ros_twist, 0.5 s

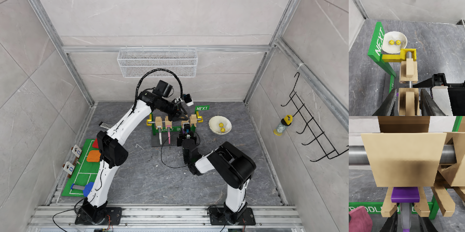R 400 -98 135, 99 8 -11, 8 -100 0, 30. L 407 -97 248, 6 -78 -63, -100 -8 1, 34. Camera -128 -44 890, 64 0 -77, 0 -100 0

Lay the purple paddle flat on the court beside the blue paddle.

right_twist: {linear: {x: 0.001, y: 0.000, z: 0.001}, angular: {x: 0.00, y: 0.00, z: 0.00}}
right_gripper: {position: 0.029}
left_twist: {linear: {x: 0.000, y: 0.000, z: 0.000}, angular: {x: 0.00, y: 0.00, z: 0.00}}
left_gripper: {position: 0.033}
